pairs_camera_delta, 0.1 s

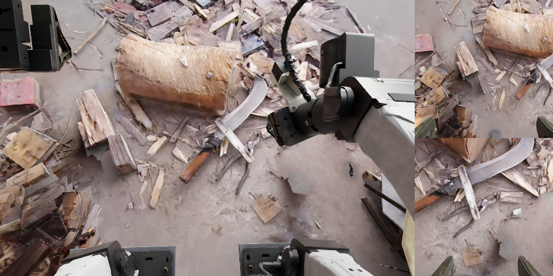R 158 -30 518, -17 3 98, 92 -37 17, 60. L -221 -104 300, -6 -14 99, 100 -3 6, 93. Camera 725, 2 -36 -93

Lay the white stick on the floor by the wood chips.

R: position x=-29 y=+9 z=+68 rotation rx=+3.0 ry=-5.1 rz=-10.9 grip=-15
